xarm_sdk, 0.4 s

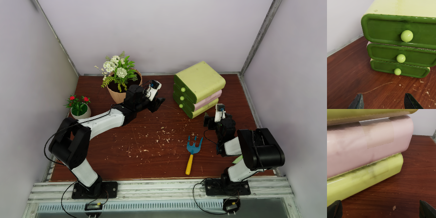R 356 -296 93, 94 0 -34, 1 -100 4, 89. L 401 1 197, 63 -66 -40, -73 -68 -2, 46. Camera -157 -12 920, 56 -1 -83, -2 -100 -1
right.set_servo_cartesian([356.0, -295.6, 92.9, 173.4, -70.3, 6.8])
right.set_gripper_position(850)
left.set_servo_cartesian([401.2, 0.9, 197.5, -176.7, -66.4, -49.9])
left.set_gripper_position(440)

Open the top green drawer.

left.set_servo_cartesian([409.5, -41.8, 203.7, -179.3, -66.4, -55.0])
left.set_gripper_position(439)
